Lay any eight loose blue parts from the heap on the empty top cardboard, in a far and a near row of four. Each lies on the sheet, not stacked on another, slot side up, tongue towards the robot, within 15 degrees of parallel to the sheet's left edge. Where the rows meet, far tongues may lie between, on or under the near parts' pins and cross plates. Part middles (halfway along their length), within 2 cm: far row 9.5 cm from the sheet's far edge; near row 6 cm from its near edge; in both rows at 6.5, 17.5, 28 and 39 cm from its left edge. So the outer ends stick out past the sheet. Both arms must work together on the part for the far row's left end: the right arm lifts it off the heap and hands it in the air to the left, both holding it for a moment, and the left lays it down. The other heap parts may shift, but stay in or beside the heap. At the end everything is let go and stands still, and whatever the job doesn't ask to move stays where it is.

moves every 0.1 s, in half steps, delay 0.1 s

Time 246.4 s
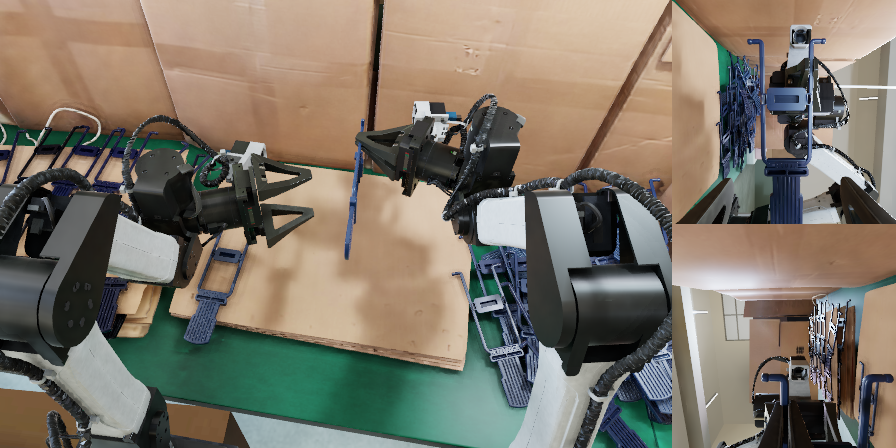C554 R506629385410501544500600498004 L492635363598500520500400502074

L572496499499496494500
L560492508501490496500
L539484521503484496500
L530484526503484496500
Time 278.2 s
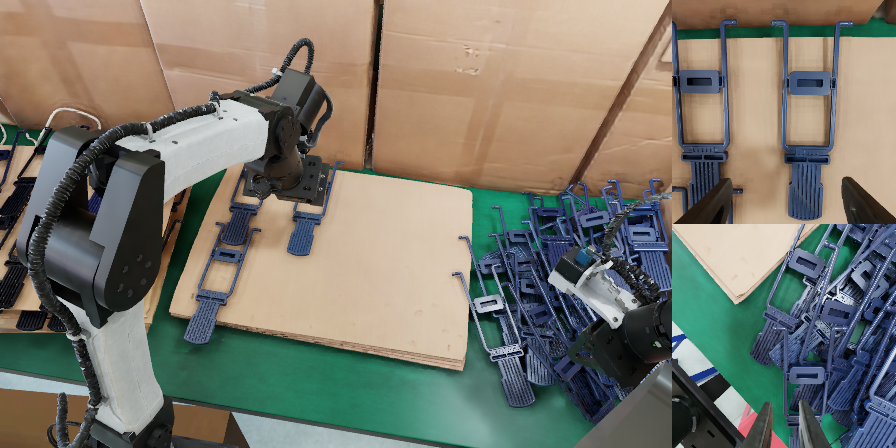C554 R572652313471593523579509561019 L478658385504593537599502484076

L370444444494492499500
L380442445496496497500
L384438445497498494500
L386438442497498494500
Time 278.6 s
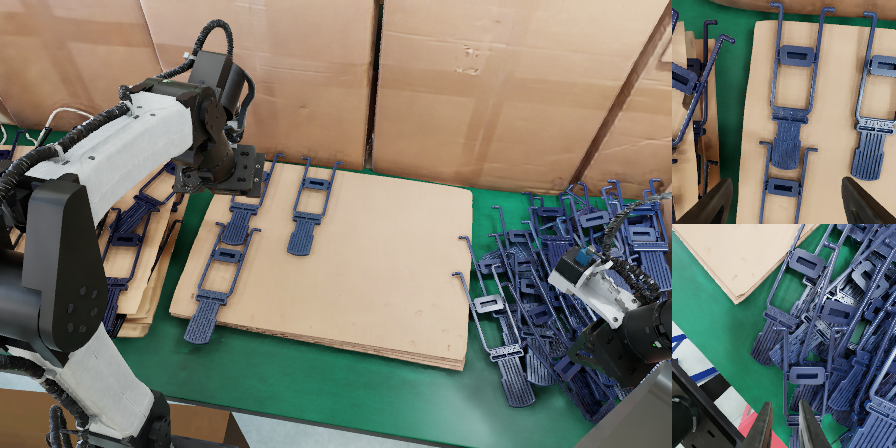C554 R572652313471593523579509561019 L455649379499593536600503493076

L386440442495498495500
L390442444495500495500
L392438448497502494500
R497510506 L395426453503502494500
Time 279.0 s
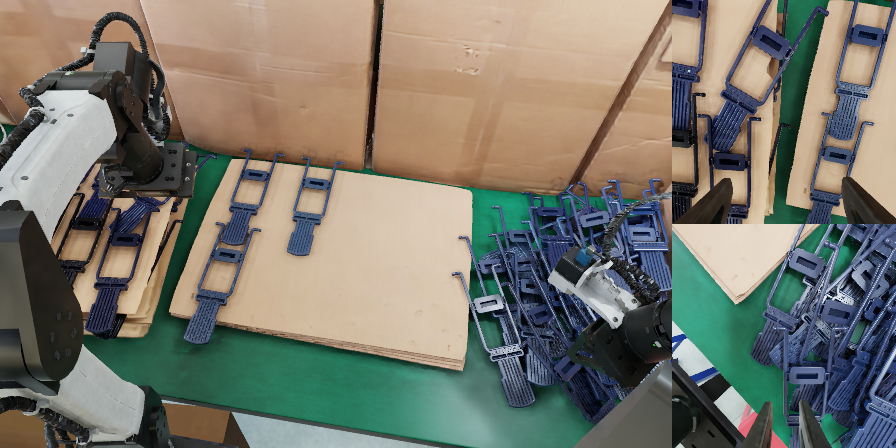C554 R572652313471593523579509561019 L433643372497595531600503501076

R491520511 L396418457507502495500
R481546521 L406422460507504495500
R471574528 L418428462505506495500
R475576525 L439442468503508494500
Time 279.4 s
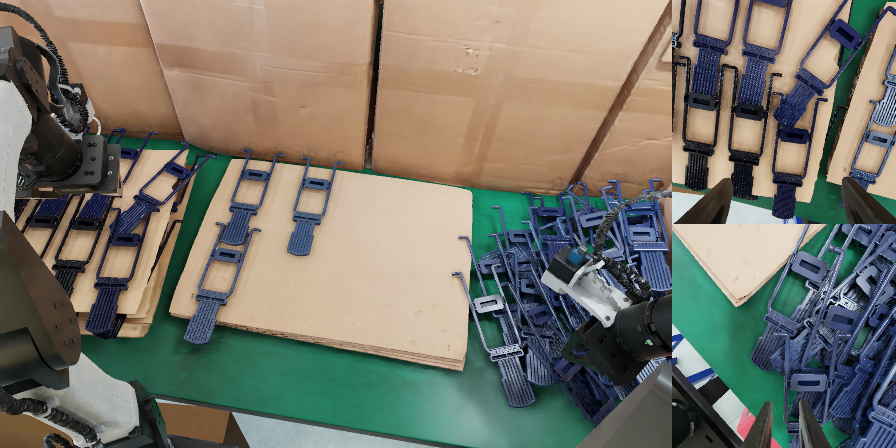C554 R570655314470593522577510562019 L412634366495595531600503508076

R489562524502508498500 L454456474501508494500
R505536524505508495500 L474474483501508492500
R506522517505508495500 L489482489501508492500
R506514511504506497500 L502484498505508493500
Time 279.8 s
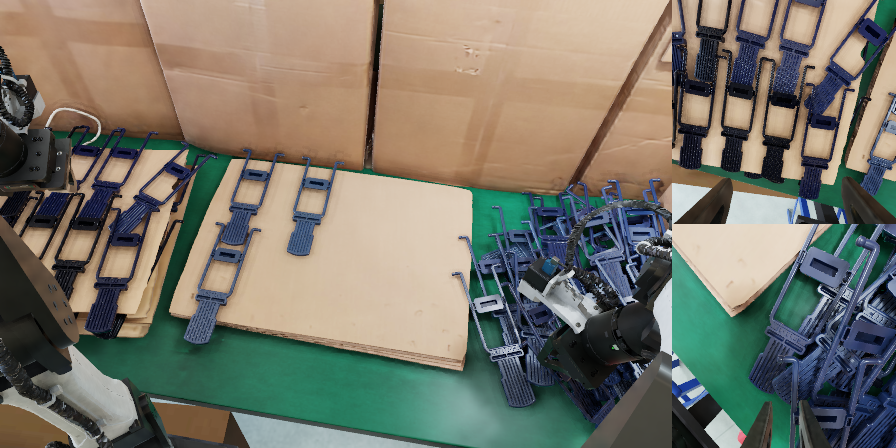C554 R567662317470593521578511562019 L401628361495595531600503509076

R501514506 L508484501505506493500
R498514502 L509484505507504495500
R498514502 L509484505507504495500
R498510502 L507484507507502495500
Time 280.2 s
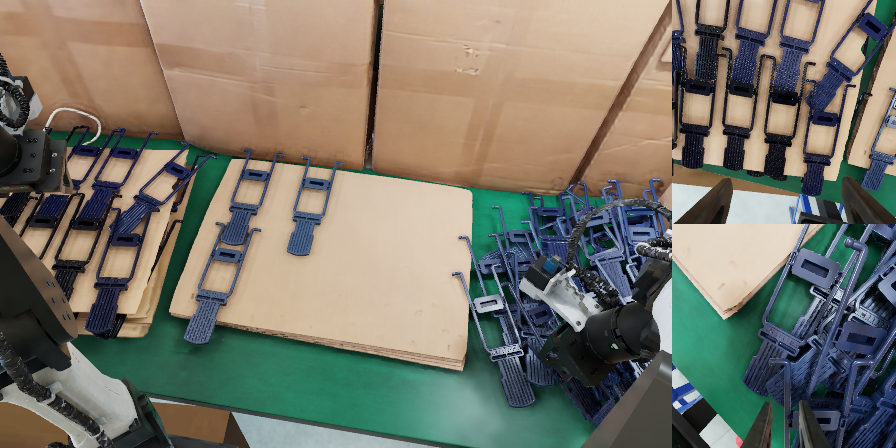C554 R568663317471593522579510561019 L401628361496595530600502507076

R501506504 L507484507507502495500
L505486505507502495500
L504492503
L504496501
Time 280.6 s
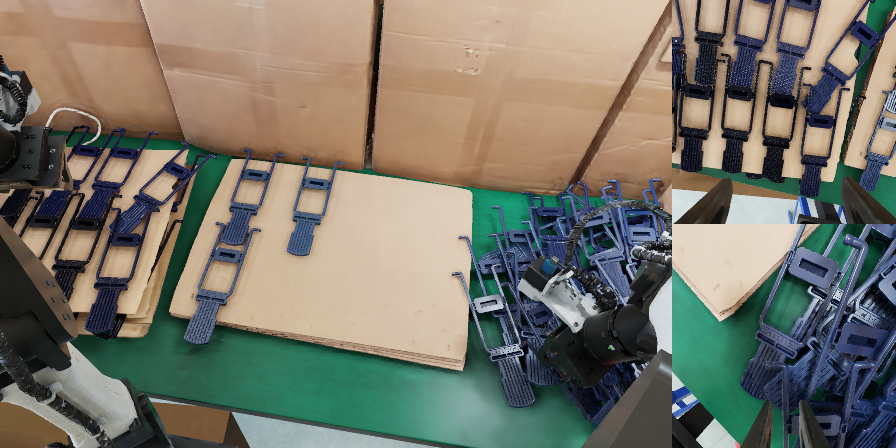C554 R568664318471593523579509560019 L401627361498595532600500506076

L502496500
hold
hold
hold
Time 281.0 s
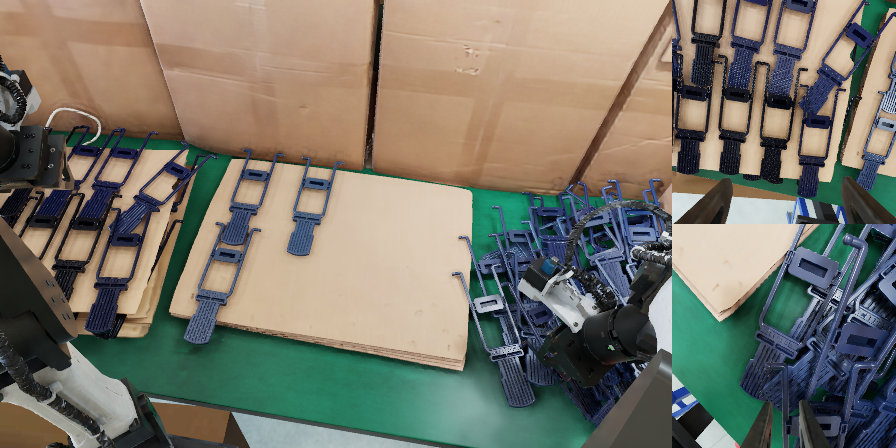C554 R568664318471593523579509560019 L402627362499594533600499505076

hold
R498508502502500500500
R499518506
R497524508
R497524510
R499516508
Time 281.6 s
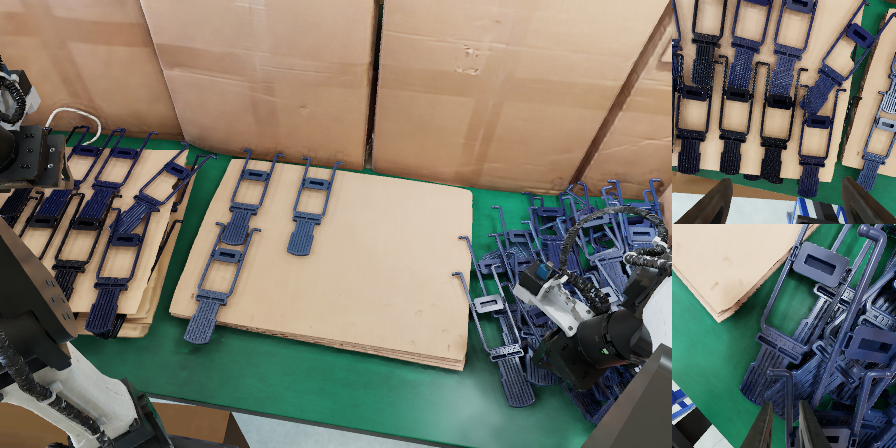C554 R567667318470593522579511560019 L402627362499594533600499505076

R499510506502500498500
R503504506
R503502506
R504500501
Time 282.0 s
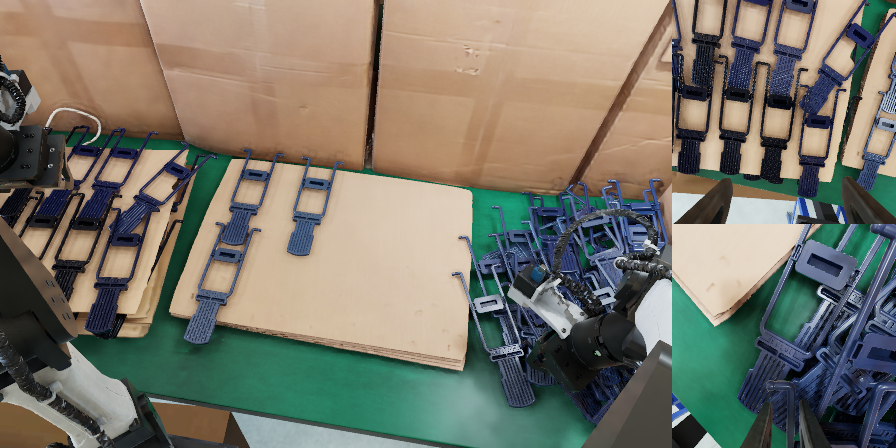C554 R566669318470593523579510561019 L402627362499594533600499505076

hold
hold
R502500502500502498481
R502500502500502498481
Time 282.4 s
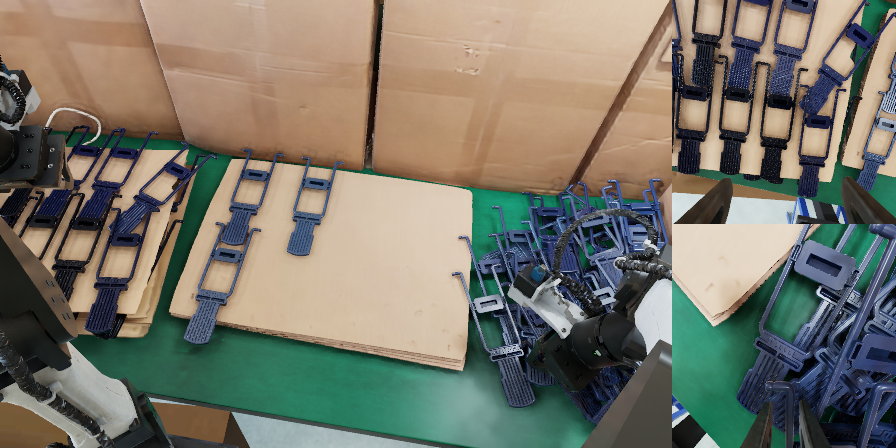C554 R566669318471593523579510561012 L402627362499594533600499505076

R502500502500502498495
hold
hold
hold
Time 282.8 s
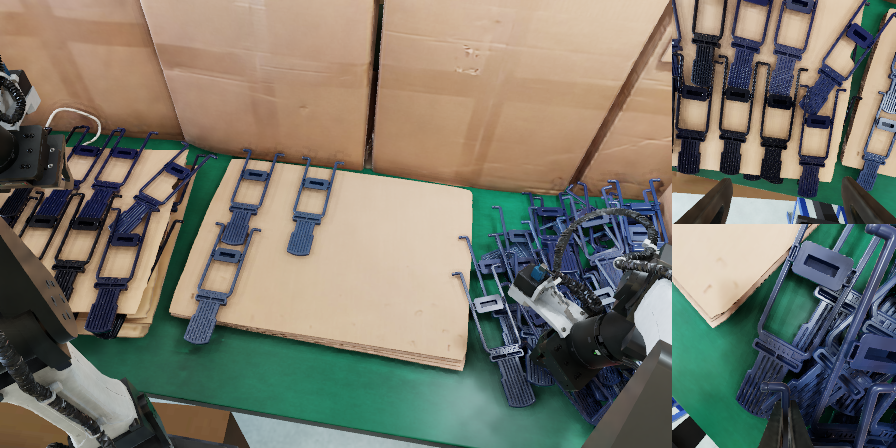C554 R566669318471593523579510560004 L402627362499594533600499505076

R502494500
R502486498
R502466500
R502448500
R504422499
R502406498
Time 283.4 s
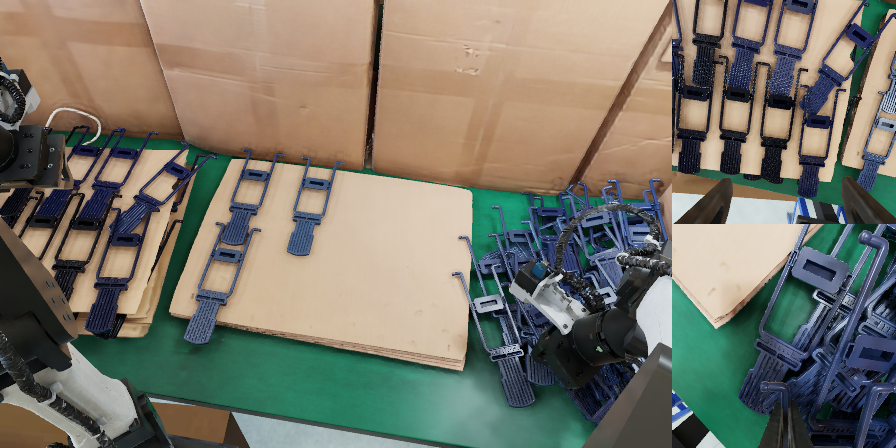C554 R566666319471593524579509560004 L402626361499594533600499505076

R497402490
R494404483
R491424479492500503497
R489440479493500505497
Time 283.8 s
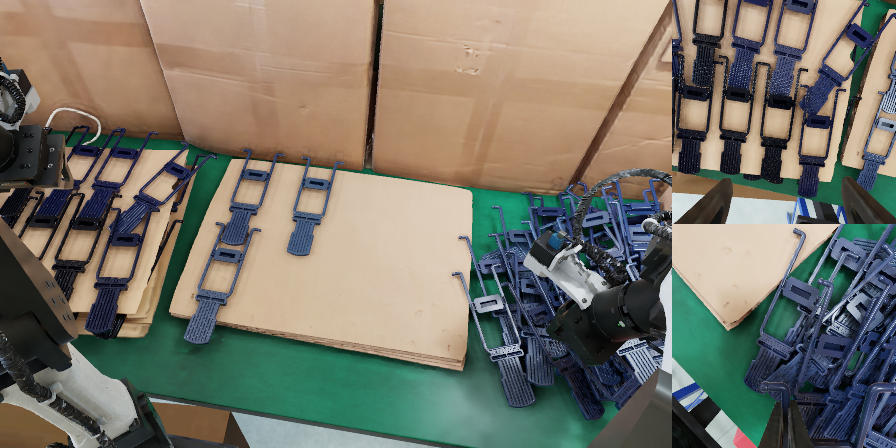C554 R568653321473593526580506560004 L402626361499594533600499505076

R489462479492500503497
R492474483
R494480487
R497480490
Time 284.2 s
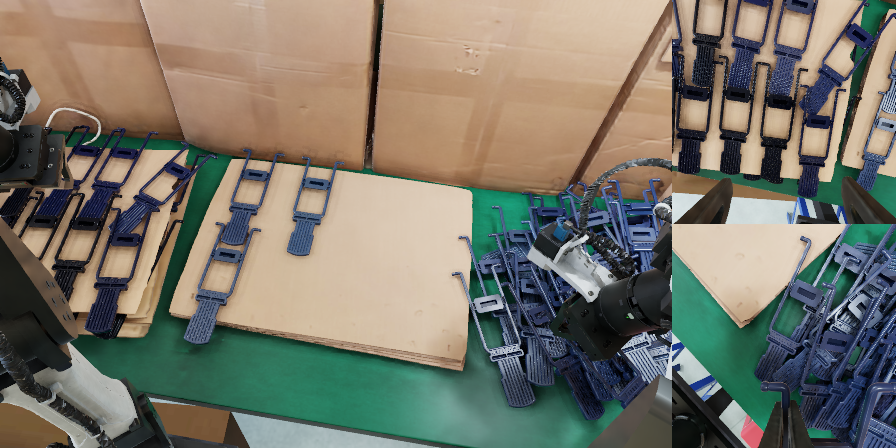C554 R567649320471593524579509560004 L402626361499594533600499505076

R499480492
R499480492
R499484494
R499490494
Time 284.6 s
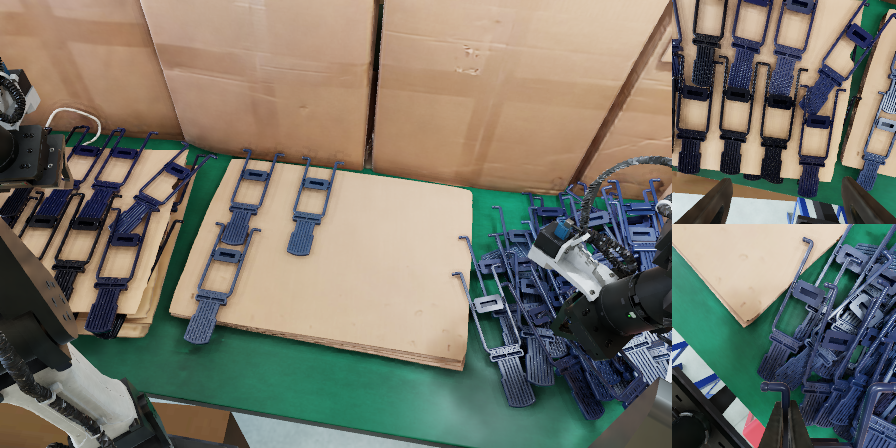C554 R566648319471593523579510560004 L402626361499594533600499505076

R501496496
hold
hold
hold
